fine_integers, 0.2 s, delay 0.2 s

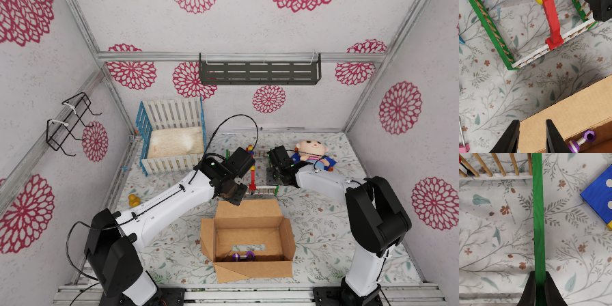R 426 -135 62, 54 0 -84, 0 -100 1, 9. L 290 50 171, 35 -13 -93, -49 -87 -7, 28. Camera -57 52 803, 64 1 -77, -1 -100 -1
42554,-13499,6180,30109,41,8780,948,29046,4995,17149,29452,-8018,5950,2796

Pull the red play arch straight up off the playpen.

42364,-13570,5986,30109,65,8624,0,34178,5742,14923,29620,-3698,9151,2784
